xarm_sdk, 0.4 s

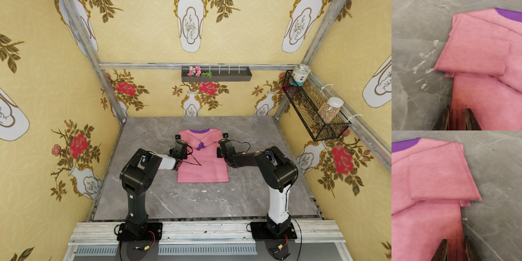R 450 -125 17, 76 2 -65, 3 -100 0, 20. L 439 152 17, 76 4 -65, 4 -100 0, 18. Camera -122 50 877, 64 0 -77, -1 -100 0
right.set_servo_cartesian([449.8, -125.1, 17.0, 179.7, -49.7, 1.9])
right.set_gripper_position(184)
left.set_servo_cartesian([438.9, 152.1, 17.0, -179.7, -49.2, 2.3])
left.set_gripper_position(171)

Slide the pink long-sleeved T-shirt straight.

right.set_servo_cartesian([448.0, -126.1, 13.2, 179.6, -48.7, 2.1])
right.set_gripper_position(0)
left.set_servo_cartesian([439.2, 154.1, 15.1, -178.9, -49.0, 2.1])
left.set_gripper_position(0)
